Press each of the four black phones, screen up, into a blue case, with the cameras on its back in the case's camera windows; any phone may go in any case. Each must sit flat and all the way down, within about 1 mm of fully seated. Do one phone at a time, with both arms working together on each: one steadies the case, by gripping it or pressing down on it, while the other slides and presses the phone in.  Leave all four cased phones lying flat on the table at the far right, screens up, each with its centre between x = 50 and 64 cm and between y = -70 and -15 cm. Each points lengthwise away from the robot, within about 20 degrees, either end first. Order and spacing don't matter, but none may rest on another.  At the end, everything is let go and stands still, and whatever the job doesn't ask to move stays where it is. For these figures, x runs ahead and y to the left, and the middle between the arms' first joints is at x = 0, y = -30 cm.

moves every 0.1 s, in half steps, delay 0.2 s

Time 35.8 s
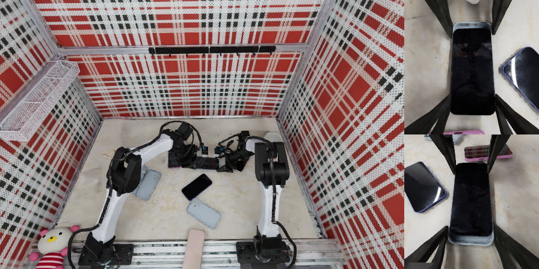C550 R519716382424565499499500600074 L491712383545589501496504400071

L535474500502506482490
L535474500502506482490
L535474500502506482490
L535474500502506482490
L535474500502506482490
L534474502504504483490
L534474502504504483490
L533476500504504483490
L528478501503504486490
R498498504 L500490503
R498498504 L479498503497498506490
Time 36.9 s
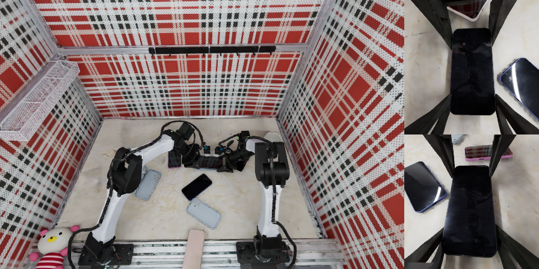C550 R520716381424565499498500600074 L499709383554584502493507400071

R498498504 L474500502497496506490
R498498504 L477500502497498506490
R498498504 L480500499497498506490
R498498504 L480500499498498507490
R498498504 L483500499500498506490
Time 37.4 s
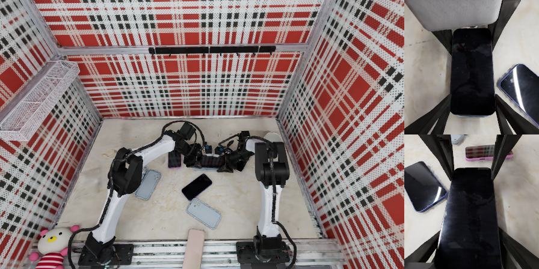C550 R520716381424565499498500600074 L498709383554584501493506400071

R498498504 L489498499
L492498500
L493498501
L494498500
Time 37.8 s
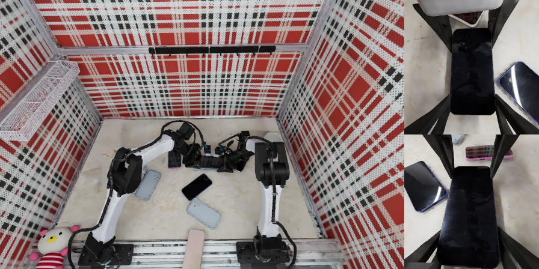C550 R520716381424565498498500600074 L497709383553585500494504400071

L494498500
L494498500
L496500498
hold
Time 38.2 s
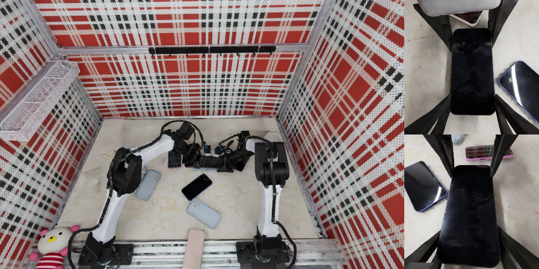C550 R519716382424565498497500600074 L497709383552585501494505400071

L500504497
L500504497
L501504499
L492502500500500506490
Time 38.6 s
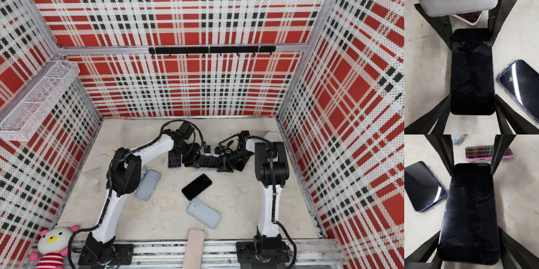C550 R519716382424565498497500600074 L496708383552585502494506400071

L483500499499498511490
L476498500499498517490
L470494500500498521490
L476494500501500518490
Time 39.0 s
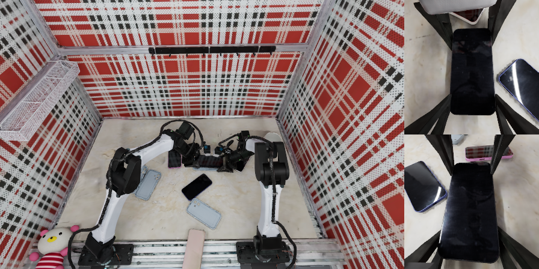C550 R519716382424565498497499600074 L495708383549587502494506400071

L482498501501500513490
L489500499500500508490
L492500500500500506490
L494500500
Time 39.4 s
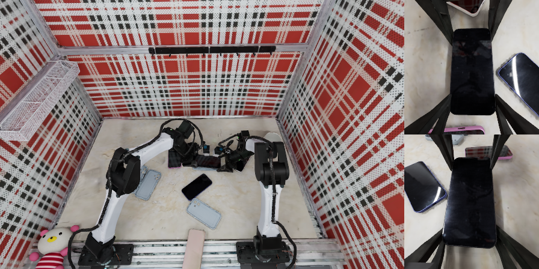C550 R519716382424565499497499600074 L493708383545589503494507400071

L493500501
L494500500
hold
hold
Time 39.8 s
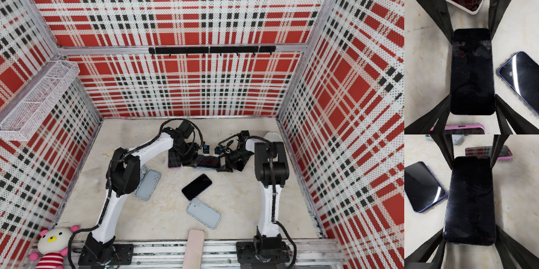C550 R519716382424565499497499600074 L492707383543590503494507400071

hold
L503504500
L503504500
L503504500
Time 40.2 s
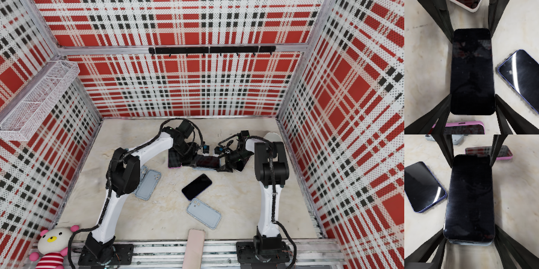C550 R519716382424565499497499600074 L492707383543590503494506400071

L503502500
L503504500
L503504500
L503504500
L503502500
hold
L503502500
L503502500
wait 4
L506506500
L508508500499500501490
L508516500498498504490
L507522505501498507490
L507526505501498507490
L507530505502498509490
L504528504502498509490
L504526504502498509490
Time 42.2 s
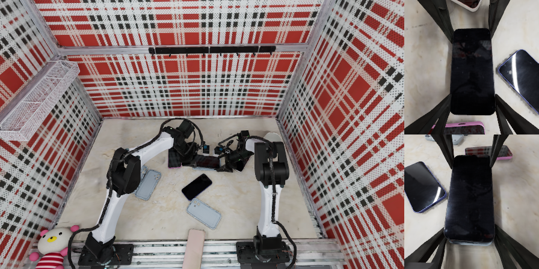C550 R519716382424565499497499600074 L492708383542591503494506400071

L504524504501498507490
L504522504501498507490
L504520504503498506490
L504518504503498506490
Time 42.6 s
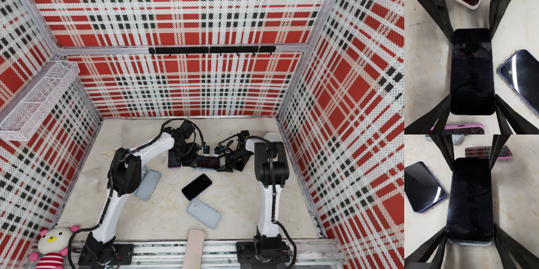C550 R519716382424565499497499600074 L492709383542591502494505400071

L507514505503498506490
L511514503
L513510502
L511506501
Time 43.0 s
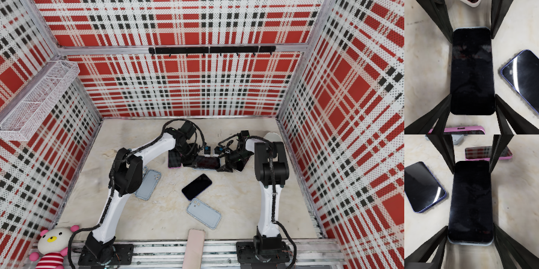C550 R519716382424565499497499600074 L493710383540592503494506400071

L511506501
L510506499
L508506500
L508508500
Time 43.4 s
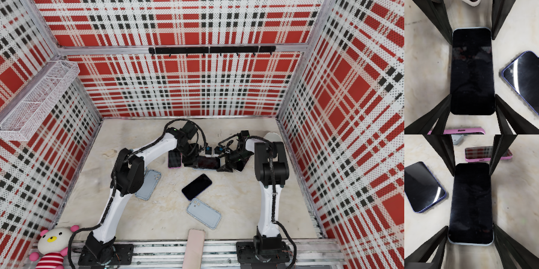C550 R519716382424565499497499600074 L494710383539592503494506400071

L508508500
L508508500
L508508500
L508506500
L507512502500500494490
L506518503501500489490
L503524503502502485490
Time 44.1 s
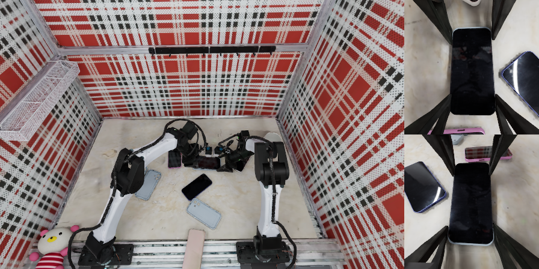C550 R519716382424565499498499600074 L494710383539592503495506400071

L501526504501502480490
L501516501501502486490
L500506500502502490490
L500506500502502493490
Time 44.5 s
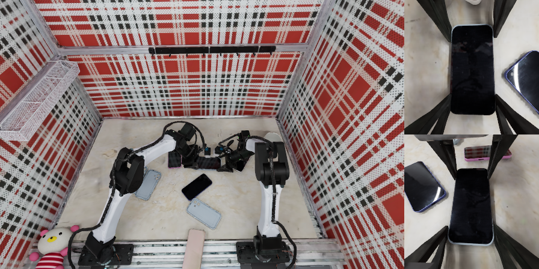C550 R520716382424565499498499600074 L494713384544590503495505400071

L501506499502502493490
L501506499502502493514
L500504500502502493514
L500504500500502494510
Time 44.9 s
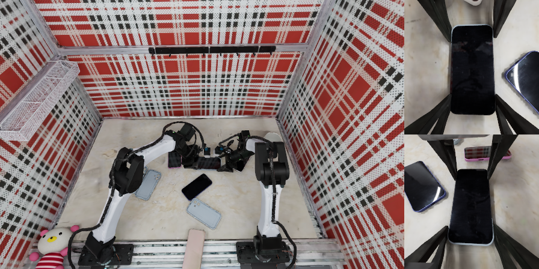C550 R520716382424565499498498600074 L494713384545589503495506400073

L493506493
L489500497
L489500499
L492476500
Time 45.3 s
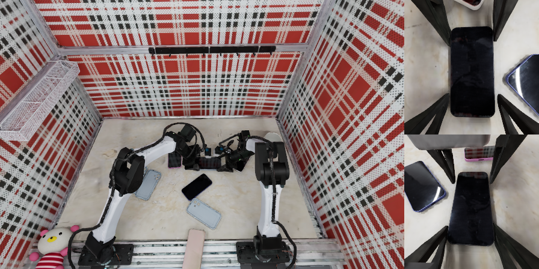C550 R520716382424565499498498600074 L495715383547588503494506400083

L493456501
L496446501496488501500
L499436501490476504500
L511436501480454505500
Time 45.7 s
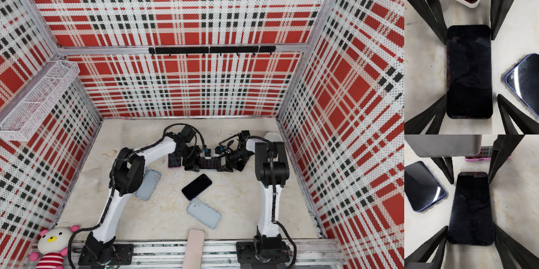C550 R520716382424565499498498600074 L495714383547589501496504400083

L518444502471436507500
L524462500463422507474
L526486496457416507474
L519520494453416505464
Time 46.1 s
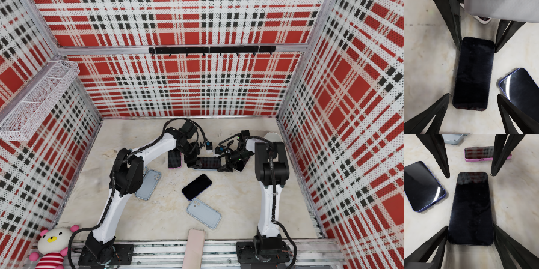C550 R520716382424565499498498600074 L499705384547588504518494402072

L512540495452416506477
L503544500462432505466
L500538506474448504477
L498536510487466504474
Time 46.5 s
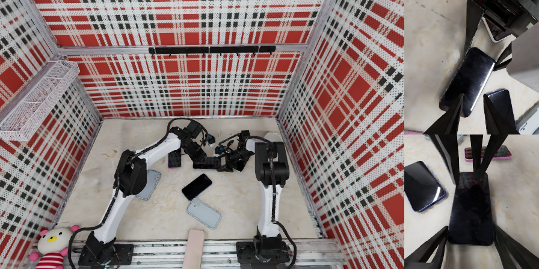C550 R520716382424565499498498600074 L503708382546589501554473421020

L498544510496480504486
L495550510497488506500
L497552511500492506500
L498552513503494506500
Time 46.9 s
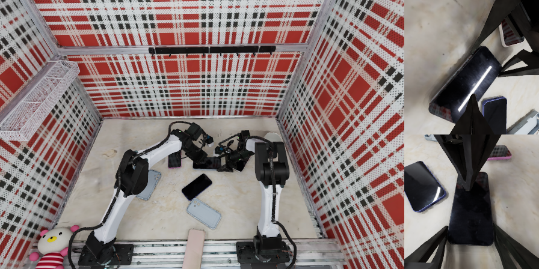C550 R520716382424565499498499600074 L503711382547588501561469427000

L495558513503496506500
L494564511501496507500
L491574511500496508500
L490568507498496510500
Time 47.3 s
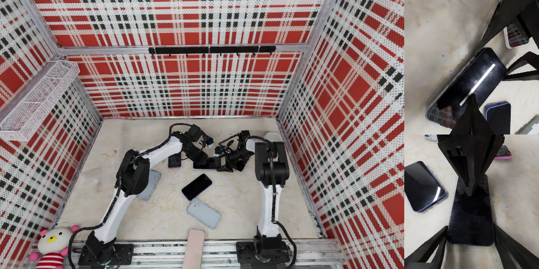C550 R520716382424565499498499600074 L504713383548587503561468427000

L484568504497496511500
L482568501497496514500
L479568498495496515500
L478568496494496517500
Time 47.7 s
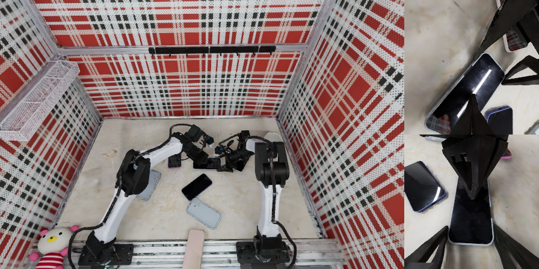C550 R520716382424565499498499600074 L505713384551586504560468427000

L478568496494496517500
L476568497494496517500
L478568496494496517500
R500500500500500500490 L479540498495496515500
L479512498495496515500
R500498494496500498490 L466466496504514510518
R500494492492500500490 L455418492514534506518
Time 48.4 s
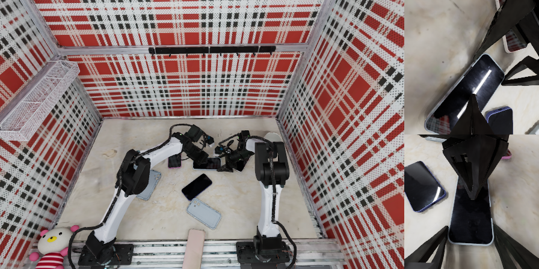C550 R520716382424565499498499600074 L505713384551586503560468426002

R494474508499506501490 L450392472528558498535
R486454526505510506490 L442368458540574491522
R479418560511536512490 L492376420552588474533
R473382592518560516490 L545406389555596463523
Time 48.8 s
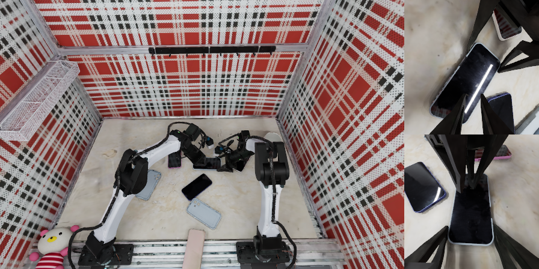C550 R519716382424565499500501600074 L499707380550587498543473414038

R473364601519582524490 L563456353549602458534
R471360605520594531490 L566486332542606457523
R476392592511600530490 L526496327532600455525
R483422586506604527490 L496486336526592452514
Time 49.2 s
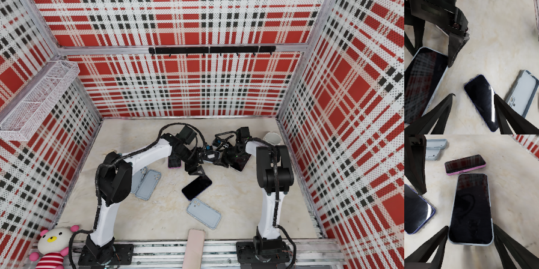C550 R515705390427563526532499595074 L503700357560579485495486401082

R493430593506610522490 L473478354520574457507
R502424606512616516490 L464478368514560462500
R522418616520626507490 L471480400510542472500
R540418615524634500490 L478484425505528482500
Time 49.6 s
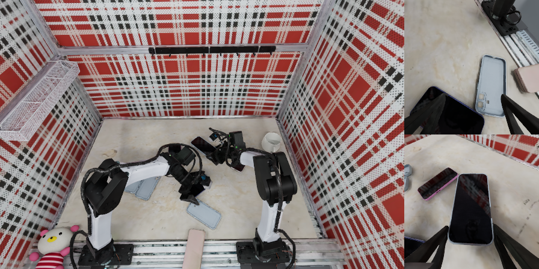C550 R511706396449567554578508563074 L497704329562569463453494412095

R527412619527622503490 L493480463505514487500
R506410622532608509490 L501478486503506492500
R495442610528574510490 L506476497503504492500
R493476590520548507490 L504478499503504494500
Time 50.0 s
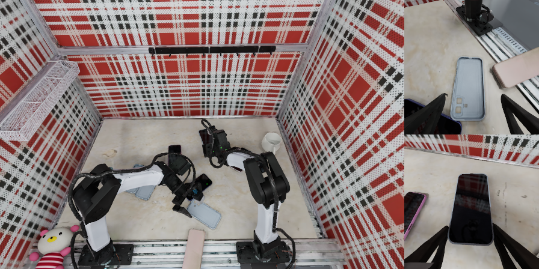C550 R508701409485565574598503517074 L495704322562567459447497415095

R506510560515524505490 L503480497503504494500
R508526541515510505490 L503480497503502494500
R511520530517506504490 L503480497
R509512527517504504490 L503480497
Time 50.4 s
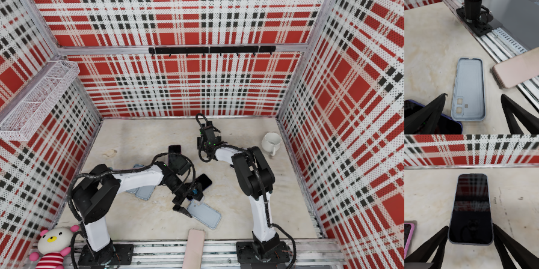C550 R507710412493568573600502507074 L495704322562567459447498415095

R506490530517504504490 L502482496
R504474534517504504490 L502488496
R504470534517504504490 L500496497
R504470534517504504490
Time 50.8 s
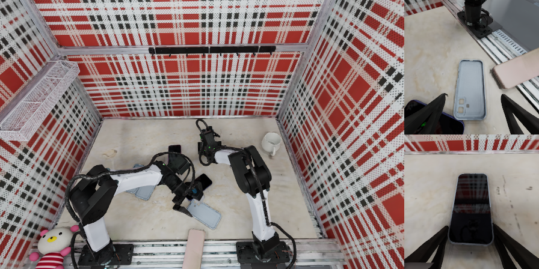C550 R508714411494569572600501507074 L495701322563566460446500416095

R501464537521504505490
R501460540522504507490
R505476541524506505490
R511492542524510503490
R515502538520510501490
R519508526513508496490
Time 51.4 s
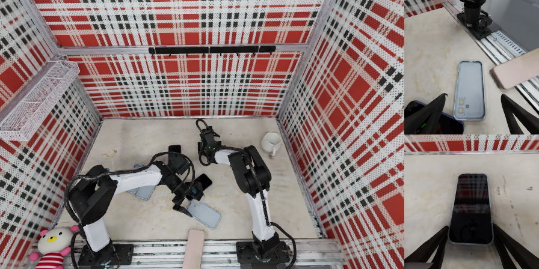C550 R507715412494568573600502507074 L495701322563566459446500416095

R519500521510508496523
R519496518509508498523
R519496518509506498516
R516496518509506498500
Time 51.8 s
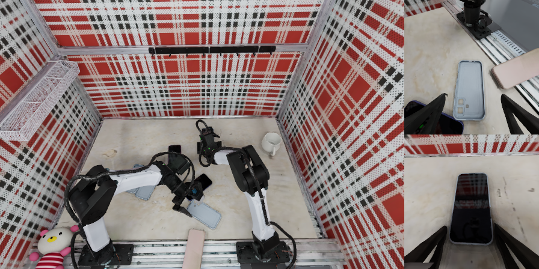C550 R508716413495567574600501505095 L495701322563566459446500416095

R516496518509506498500
R516496518509506498500
R516496518507506499500
R515496516507504499500
R509496513507504499500
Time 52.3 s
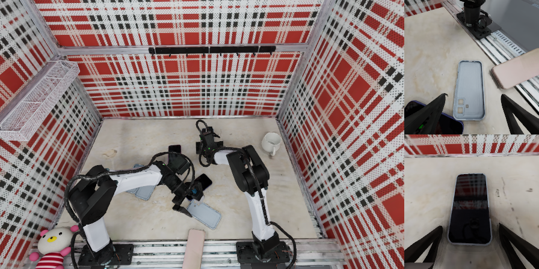C550 R508716414496566575600501504096 L495701322563566459446500416095

R504494510
R498496504
R497498500
hold
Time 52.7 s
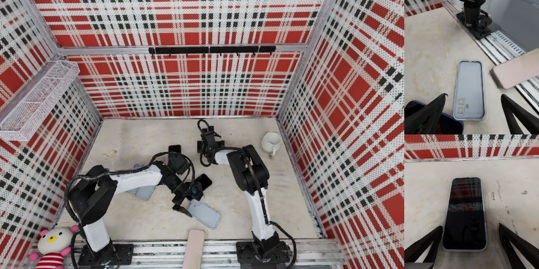C550 R510715416498564577600500502096 L495701322563566459446500416095

R497502497
R497502497
hold
L519506491500500500460
L535512482500502500460
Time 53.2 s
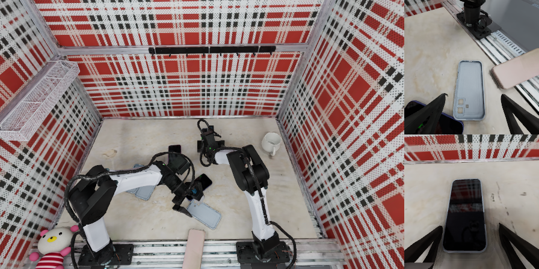C550 R510715416498564577600500502096 L495701322563566459446500416086

L565526468500500500463
L585542463499498501483
L581560473499494501491
L570570488501492501500
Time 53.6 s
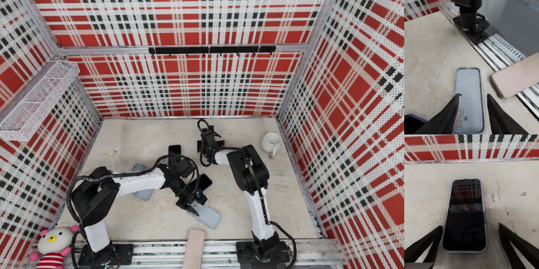C550 R510715416498564577600500502096 L503703315562565455442500419041

L546562509504488502500
L529556520507488502500
L516538523508490500500
L508528520507492502500
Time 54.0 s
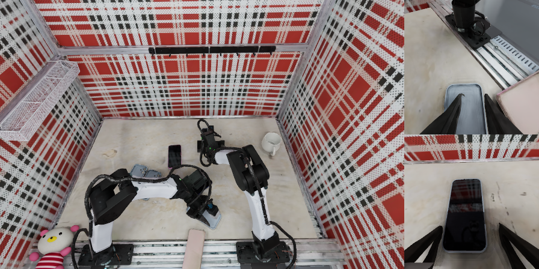C550 R510715416498564577600500502096 L511711311562564454442498419040

L502524517506492503500
L499524514504492504500
L508524506504492504500
L518524499503492506500
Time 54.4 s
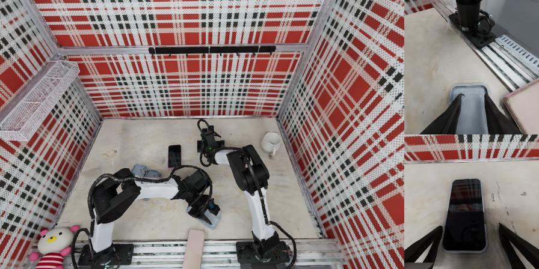C550 R510715416498564577600500502096 L512711312563564456443500418040

L527522489501494504500
L535518482
L542512484
L547504489506494500500
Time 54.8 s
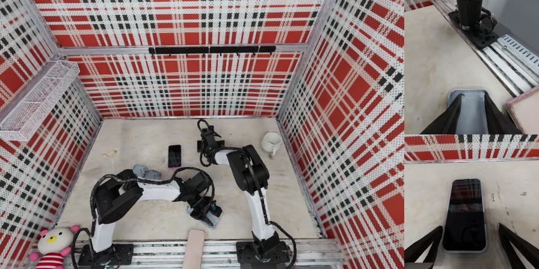C550 R510715416498564577600500502096 L515714309562565456443498418040

L547504492506494500500
L544506492503494500500
L528510498503494500500
L517510506503494500500
